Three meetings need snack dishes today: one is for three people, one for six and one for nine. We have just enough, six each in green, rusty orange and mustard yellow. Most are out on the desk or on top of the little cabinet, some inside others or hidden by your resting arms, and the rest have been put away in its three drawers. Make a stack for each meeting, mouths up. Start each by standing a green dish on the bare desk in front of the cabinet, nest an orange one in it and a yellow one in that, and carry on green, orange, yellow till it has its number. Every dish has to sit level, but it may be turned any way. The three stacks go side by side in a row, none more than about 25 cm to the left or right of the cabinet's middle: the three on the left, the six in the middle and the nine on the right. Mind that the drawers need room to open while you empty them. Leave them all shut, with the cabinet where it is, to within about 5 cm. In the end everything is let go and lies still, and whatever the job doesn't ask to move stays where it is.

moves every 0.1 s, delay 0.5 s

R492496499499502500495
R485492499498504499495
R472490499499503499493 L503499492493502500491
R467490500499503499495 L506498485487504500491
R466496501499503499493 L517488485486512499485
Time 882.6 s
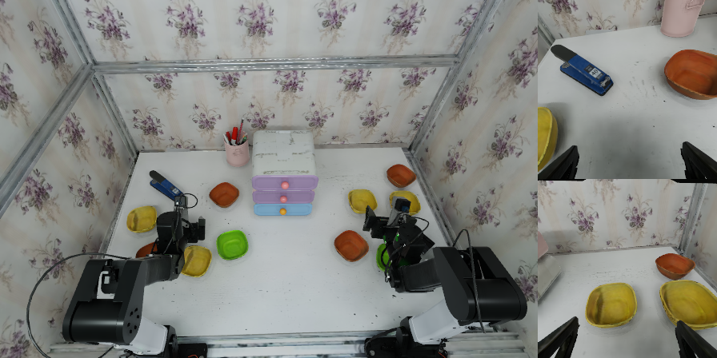C550 R590692382504520598600507495095 L433702380492548587599512503095

R467497501498504499495 L527479490489519498490
R468496501499505500493 L528485490487523498491
R468498502499505500495 L525494488485524497500
R468501501498505499493 L521499487483525497493
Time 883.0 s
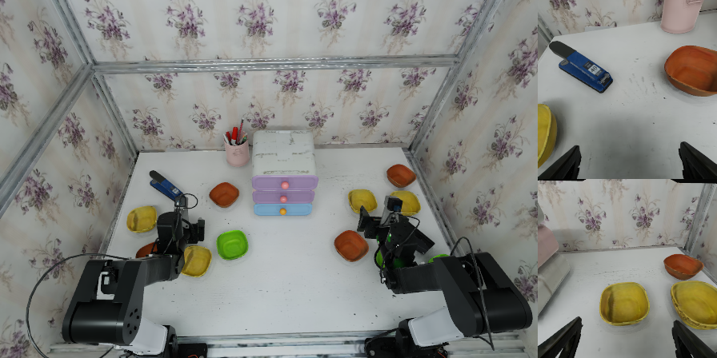C550 R580690381501522598600505498087 L433703378492553584599512502087

R468502501498506499495 L519499487484525497495
R466500501498505499493 L522500487484526497493
R466499501499505499495 L524504485483526497495
R467501501498505499493 L525506483482526497493
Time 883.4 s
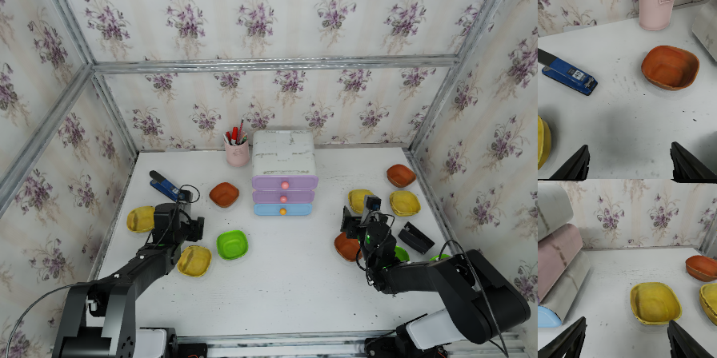C550 R566689381499522597600504500078 L440696377508561579598509483073

R467503500498505499495 L524505482482526496495
R467506500498505499493 L523504482482526496493
R466508500498505499495 L522503482482526496500
R466511500498504499492 L521502485483525496494
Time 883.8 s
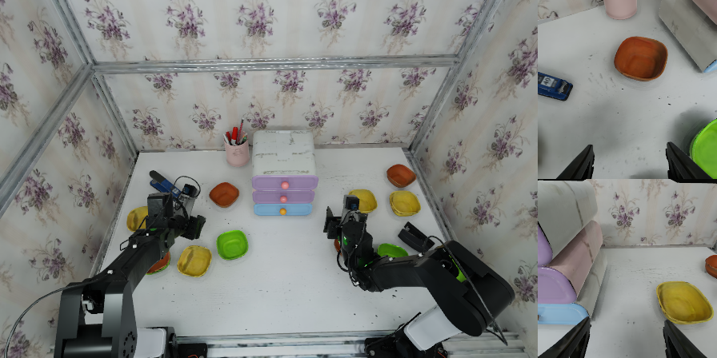C550 R552689381498524597600503501070 L444695375525570566592503462065

R466511501499504499494 L521500487483524495500
R467515500499503499492 L522499488484523495493
R468517500499503499495 L522499489484522495495
R480512500500503499500 L518499487488517496500
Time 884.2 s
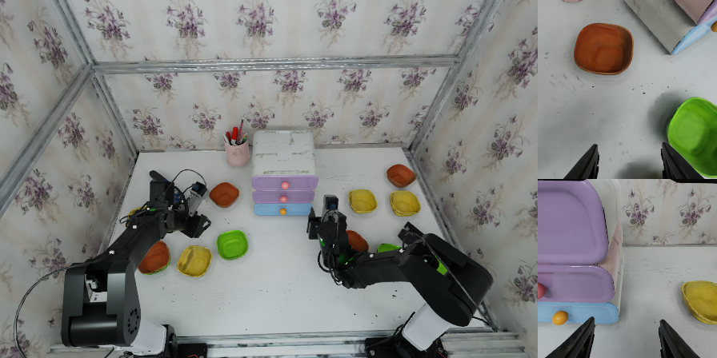C550 R538691380498526597600502502061 L450696374540579547581493442056

R484512500500503499495 L518499487489516496495
R486512501500503499495 L516499487489514496495
R483514501 L517498492490514495500
R487511500 L514498491491511495500
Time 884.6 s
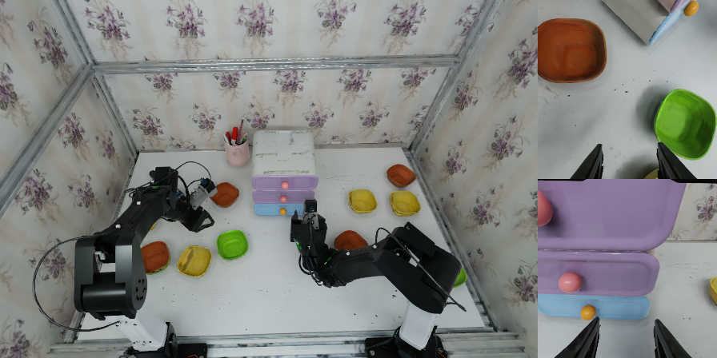C550 R526695380497527596600500503051 L454696375549583527568483428048

R491510500500502500495 L512498489491510496500
R494508501500502500495 L512497489492509496500
R493508501 L512497492493508496500
R493507500 L511498491493507496500
